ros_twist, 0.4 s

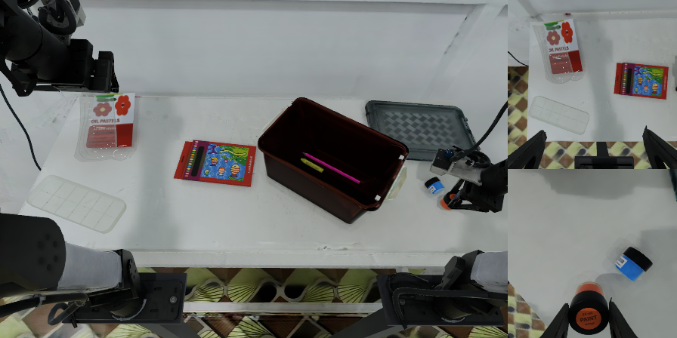R 208 -383 68, 17 20 -97, 86 -51 5, 35. L 267 350 320, 48 0 -88, -2 -100 -1, 92. Camera -130 75 654, 58 -1 -82, 0 -100 2

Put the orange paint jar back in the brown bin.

right_twist: {linear: {x: 0.007, y: 0.116, z: 0.212}, angular: {x: 0.09, y: 0.14, z: -0.13}}
right_gripper: {position: 0.018}
left_twist: {linear: {x: 0.000, y: 0.000, z: 0.000}, angular: {x: 0.00, y: 0.00, z: 0.00}}
left_gripper: {position: 0.092}
